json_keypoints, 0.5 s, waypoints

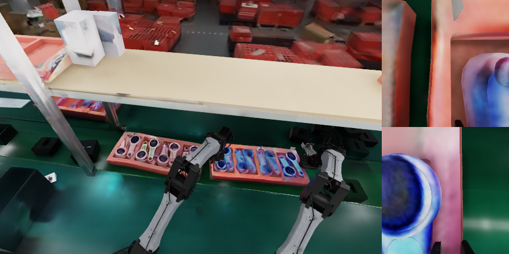R 504 -500 49, 38 4 -92, 3 -100 -3, 18. L 494 -18 46, 32 3 -95, 3 -100 -2, 18. Camera -96 68 871, 70 4 -71, 9 -99 3
{"right": {"points": [457.9, -504.7, 160.3, 503.1, -480.9, 50.1, 504.1, -518.8, 48.8]}, "left": {"points": [454.5, -21.3, 159.9, 494.1, -36.8, 46.1, 493.0, 1.1, 46.9]}}

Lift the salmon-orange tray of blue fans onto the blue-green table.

{"right": {"points": [457.0, -503.9, 185.1, 508.2, -490.8, 76.9, 508.8, -510.8, 76.6]}, "left": {"points": [455.0, -21.8, 178.3, 501.2, -29.9, 67.4, 500.5, -9.9, 67.4]}}
